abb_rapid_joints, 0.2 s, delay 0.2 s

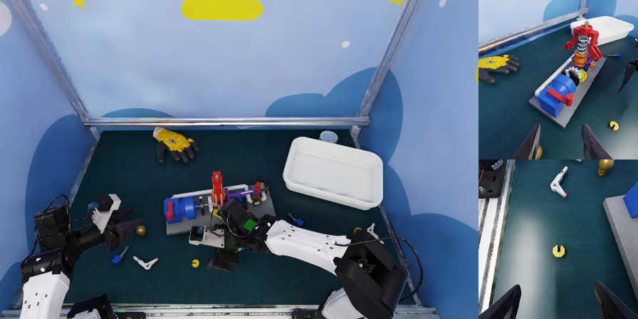R joints 51 87 51 -21 -25 -30, 173 21 92, -2 65 -76, 100 -2 -4, 73. L joints 17 42 32 -32 56 36, 233 234 198, 65 -66 -38, -71 -70 -1, 42. Camera -125 -58 883, 64 -1 -77, -1 -100 0
T_ROB_R: MoveAbsJ [51.5,86.8,50.6,-20.8,-24.9,-30.3], vmax, fine, tool0;
T_ROB_R: g_MoveTo 73.4;
T_ROB_L: MoveAbsJ [17.4,41.8,32.3,-32.1,55.6,36.1], vmax, fine, tool0;
T_ROB_L: g_MoveTo 42.1;

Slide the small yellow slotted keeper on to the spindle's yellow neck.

T_ROB_R: MoveAbsJ [53.9,90.5,48.1,-13.3,-22.0,-29.1], vmax, fine, tool0;
T_ROB_R: g_MoveTo 74.2;
T_ROB_L: g_MoveTo 41.6;
